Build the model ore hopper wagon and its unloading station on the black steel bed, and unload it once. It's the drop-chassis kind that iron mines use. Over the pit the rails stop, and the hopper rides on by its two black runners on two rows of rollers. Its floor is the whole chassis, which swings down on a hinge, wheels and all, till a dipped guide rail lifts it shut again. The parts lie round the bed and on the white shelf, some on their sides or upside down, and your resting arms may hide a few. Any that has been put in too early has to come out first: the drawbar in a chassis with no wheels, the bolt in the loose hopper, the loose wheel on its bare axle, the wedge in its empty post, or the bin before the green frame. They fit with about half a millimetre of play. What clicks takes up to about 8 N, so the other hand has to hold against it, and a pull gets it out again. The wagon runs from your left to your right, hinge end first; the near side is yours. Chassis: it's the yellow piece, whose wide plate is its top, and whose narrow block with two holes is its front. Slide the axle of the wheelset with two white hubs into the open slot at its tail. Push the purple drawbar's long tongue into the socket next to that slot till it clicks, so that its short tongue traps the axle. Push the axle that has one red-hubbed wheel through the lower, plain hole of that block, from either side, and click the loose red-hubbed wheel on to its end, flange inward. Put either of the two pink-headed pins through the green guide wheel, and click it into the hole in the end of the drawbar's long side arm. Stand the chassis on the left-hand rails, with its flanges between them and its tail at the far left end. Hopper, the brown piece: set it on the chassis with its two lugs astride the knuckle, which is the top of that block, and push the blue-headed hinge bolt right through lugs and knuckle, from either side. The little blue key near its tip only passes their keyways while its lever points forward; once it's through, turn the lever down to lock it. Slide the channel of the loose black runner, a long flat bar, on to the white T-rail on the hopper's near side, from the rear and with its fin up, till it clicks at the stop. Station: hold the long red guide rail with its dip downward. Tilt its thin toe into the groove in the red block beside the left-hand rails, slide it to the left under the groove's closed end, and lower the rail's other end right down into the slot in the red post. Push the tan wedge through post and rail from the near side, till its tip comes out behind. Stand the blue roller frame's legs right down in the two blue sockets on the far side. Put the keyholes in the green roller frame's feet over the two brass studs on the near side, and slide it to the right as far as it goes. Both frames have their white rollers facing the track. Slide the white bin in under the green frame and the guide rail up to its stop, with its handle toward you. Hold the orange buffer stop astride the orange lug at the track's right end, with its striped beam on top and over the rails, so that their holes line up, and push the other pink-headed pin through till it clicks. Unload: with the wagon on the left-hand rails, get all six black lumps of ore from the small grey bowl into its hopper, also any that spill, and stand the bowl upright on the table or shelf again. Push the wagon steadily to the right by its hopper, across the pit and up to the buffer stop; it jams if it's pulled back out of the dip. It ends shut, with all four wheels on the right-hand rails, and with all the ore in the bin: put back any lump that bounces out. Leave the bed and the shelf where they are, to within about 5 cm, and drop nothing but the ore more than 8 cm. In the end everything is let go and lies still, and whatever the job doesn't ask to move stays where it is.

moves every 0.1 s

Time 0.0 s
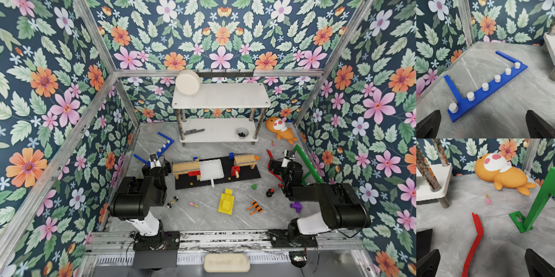C551 R607703377509539592599507487095 L435701372465526590594508534095

R500504494493500500500 L500505496493500500500
R500508487487500500500 L500510491487500500500
R499501486486500500500 L501503490486500500500
R499494488487499500500 L501495493488501499500
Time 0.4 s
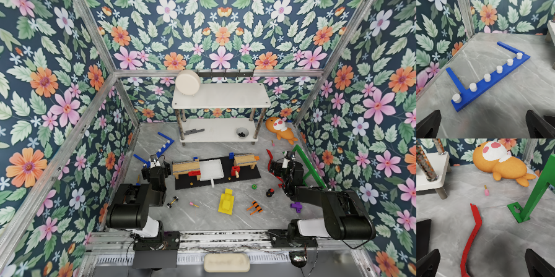C551 R607704374509547588599506486095 L435703369465535587594511533095

R497493489488498500500 L503494495489502499500
R496496487487498500500 L505495495490502498500
R495499485487497500500 L507497493490503497500
R494498485487497500500 L507496492490503497500
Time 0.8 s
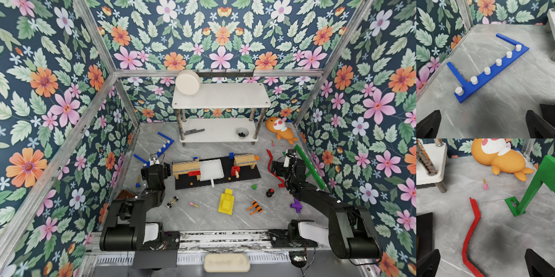C551 R607701370509556582599504486095 L436702366467544584594513530095

R493496485487496501500 L507493493491503496500
R493494485487496501500 L507492494491503496500
R493493484487496501500 L507492493491502496500
R493493483487496500500 L507492491490502496500
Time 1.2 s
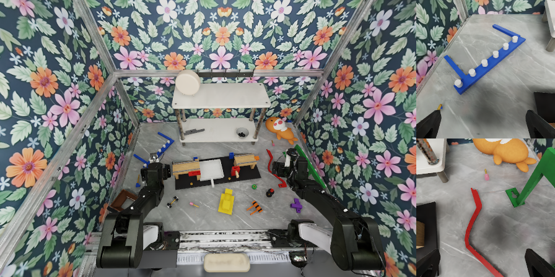C551 R606699367508565576599503487095 L438701364470552580595513527095

R493494481486496500500 L508491490490502496500
R492494480486495500500 L508490489490503495500
R492493479485495500500 L508490488489503495500
R492493478484495501500 L508491486488503495500
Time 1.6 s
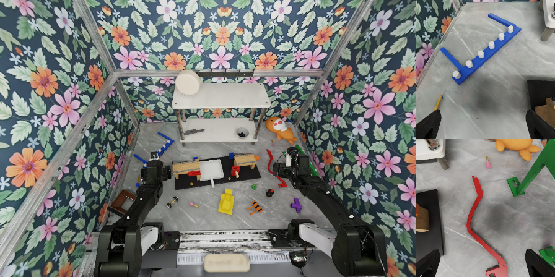C551 R605697362506574567599501490095 L440699360475561575597512522095

R491492477484495501500 L508491485487503495500
R492492475483495501500 L507491484487502495500
R491492473482495501500 L507490482486502495500
R491492472481495500500 L508490481486503494500
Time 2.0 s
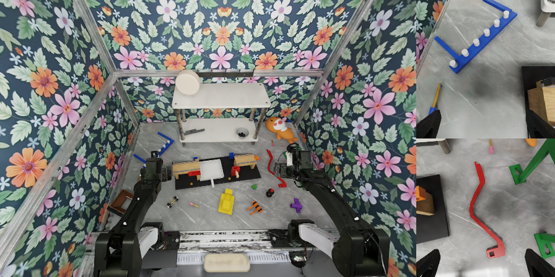C551 R604693357504582557600500492095 L442697356480572567598511518095

R491492471480495500500 L509489480485503494500
R492495469479495501500 L509489479485503494500
R493495467478495501500 L509488477484503494500
R492494465477495501500 L509489475483503494500
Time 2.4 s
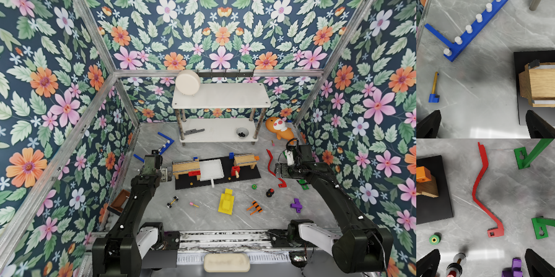C551 R602690351503590543600499495095 L445694351486581557599508513095

R491492465476495501500 L509490474481503494500
R491491464476494501500 L509491473480503494500
R491487481483495501500 L509491471478504494500
R491484496491495501500 L509491470479504494500
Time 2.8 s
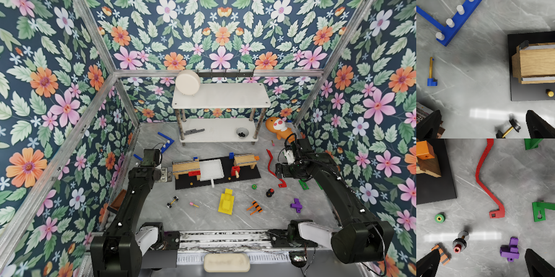C551 R600685346502596528600499499095 L448691346492590543600504509095

R492487502495496501500 L507493475483504495500
R494493499497497501500 L508492474482504495500
R496498494496498501500 L508491473481504495500
R496499493496498501500 L507490478484504496500
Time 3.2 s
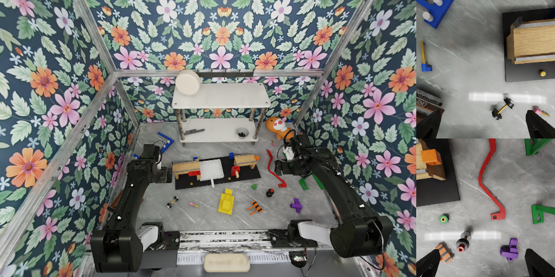C551 R599683348501596528600499501095 L450689341498596529600501506095

R496499493496498501500 L504490487490503497500
R496499494497498501500 L502491494494502498500
R497499495497498501500 L501489500497502499500
R497499496498498501500 L500489503
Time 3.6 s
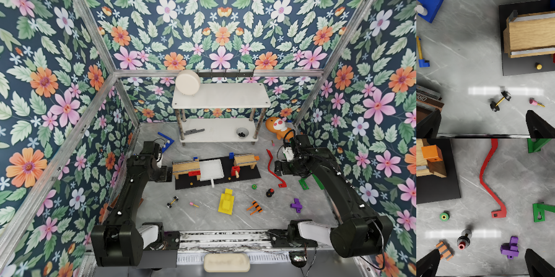C551 R599683347500597526600499501095 L451687341500597524600499504095

R498499497 L500489503500501500500
R499500498 L500490503
L500490503
L500489504
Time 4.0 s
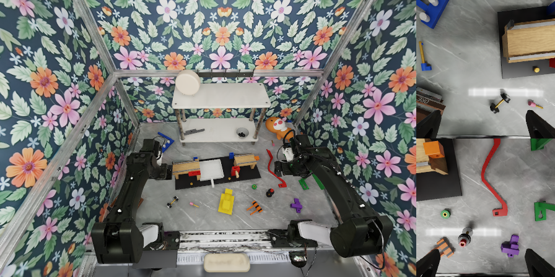C551 R598683346500597525600500503095 L451685343500597525600499504095

L500491501
L500493499
L500495497
L500495496
L500495496
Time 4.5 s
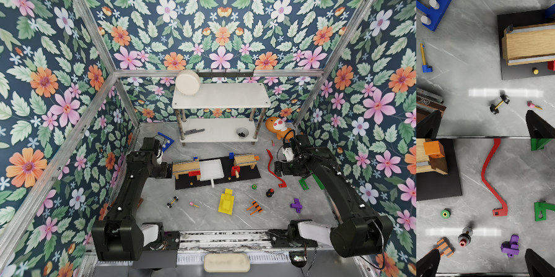C551 R598683346500597525600500503095 L451685344500597525600499504095

L500495496
L500495497
L500497498
hold
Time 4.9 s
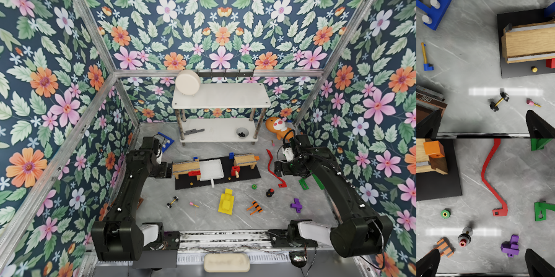C551 R598683346500597525600500503095 L451683343500597524600499503095

hold
hold
hold
hold
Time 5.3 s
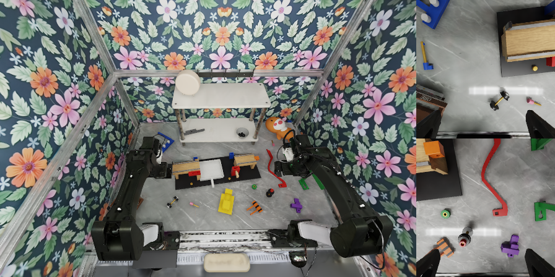C551 R598683346500597525600500503095 L451683343500597524600499503095

R493509493495496499460
R485519485491491498460
R480528478487488498460
R482533474484488497466
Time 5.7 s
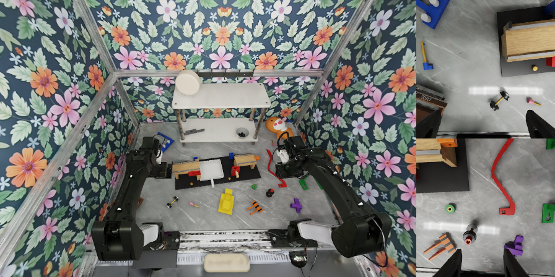C551 R593686344498598520599499512038 L451683343500597524600499503095

R487532474484490497475
R492523479488493497491
R495520480489494498500
R495518481490495498500
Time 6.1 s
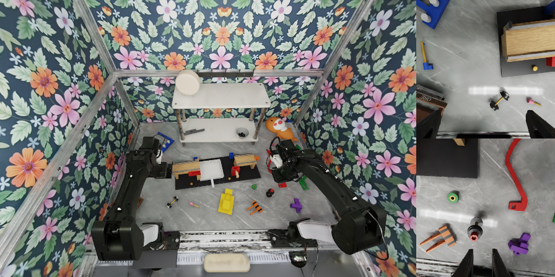C551 R590691340499599512598499520022 L451683343500597524600499503095

R495519481489495498500
R495518482490495498500
R497516483490496498500
R498516483491496498500
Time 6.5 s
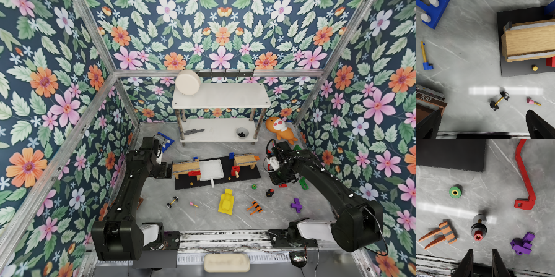C551 R588694338499600508597499524022 L451683343500597524600499503095

R498516483491496498500
R497516482491496498500
R498513484492497498500
R500511487493498498500
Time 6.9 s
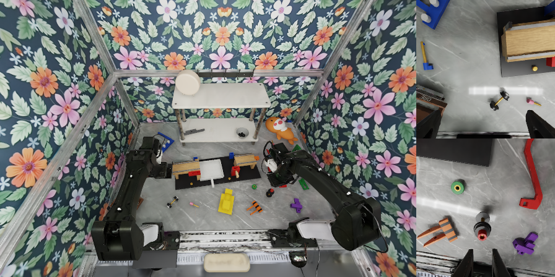C551 R587696337500600505596499528022 L451683343500597524600499503095

R502509488493499499500
R502509488494500499500
R502509489494500499500
R502508489494500499500
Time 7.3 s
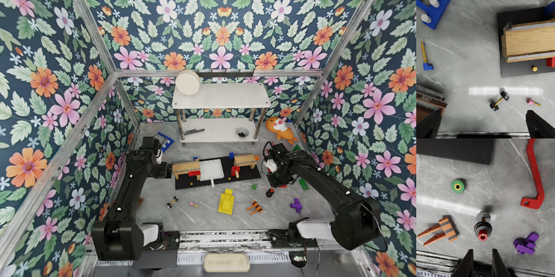C551 R586697336500600503596499528022 L451683343500597524600499503095

R502507491495500499500
R502504493497500499500
R502502495
R501501496
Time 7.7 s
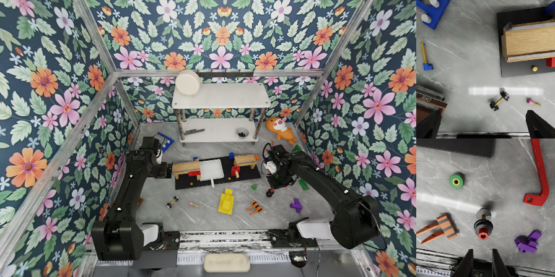C551 R587698335500600500596499528022 L451683343500597524600499503095

hold
hold
hold
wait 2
R498507508503500501500
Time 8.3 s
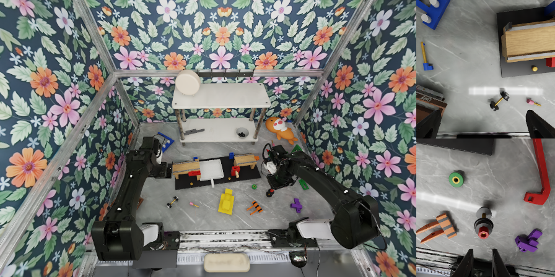C551 R587699334501600499596499528022 L451683343500597524600499503095

R496512514506500502500
R495513516507500502500
R496514514506500502500
R497514511504500501500
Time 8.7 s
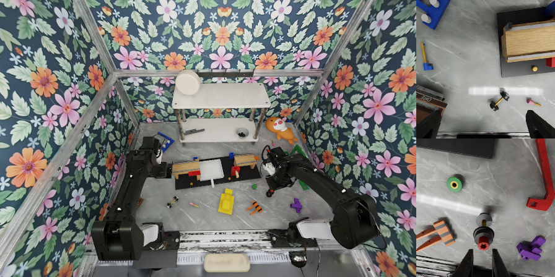C551 R587703335500600502596500529022 L451683343500597524600499503095

R498514508
R498510507
R499507505501500500500
R500506503
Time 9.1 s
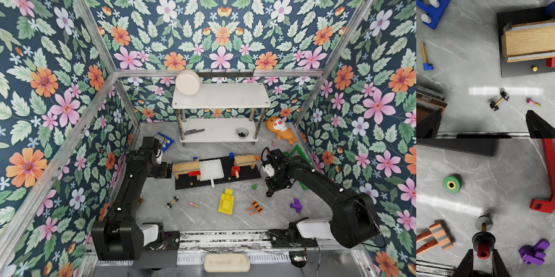C551 R587705335500600502596500529022 L451683343500597524600499503095

R501507500499500500500
R501508498498500499500
R501507498498501499500
R501505499
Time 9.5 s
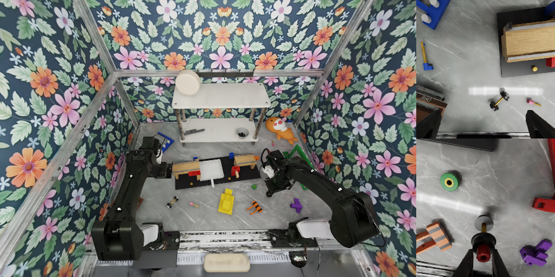C551 R587707334501600500596499529022 L451683343500597524600499503095

R501504501
R500502502
R500502503
R500502503
R500502503
R500502503
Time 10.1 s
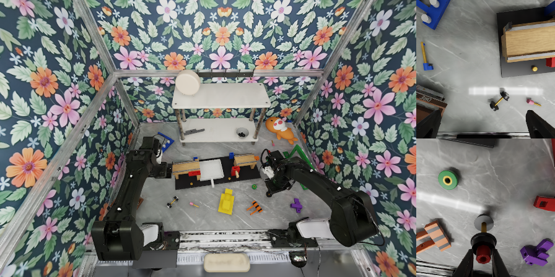C551 R587708333501600499596499529022 L451683343500597524600499503095

R500501503
R500500503
hold
hold
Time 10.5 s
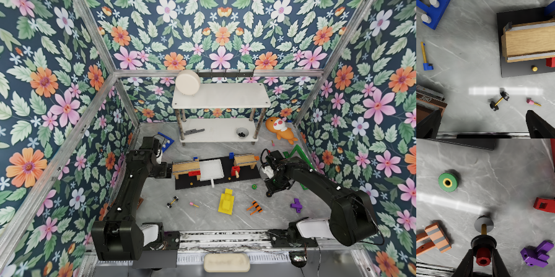C551 R587708334501600499596499528022 L451683343500597524600499503095

hold
hold
R500500500500500500478
R500500500500500500478
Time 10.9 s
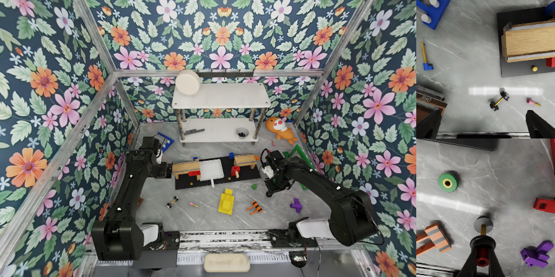C551 R587708334501600500596499528014 L451683343500597524600499503095

R500500500500500500487
R500500500500500500487
R500500500500500500487
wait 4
R501485496498500500490 L504501496497496496460
R501471493497500500490 L508502491493492491460
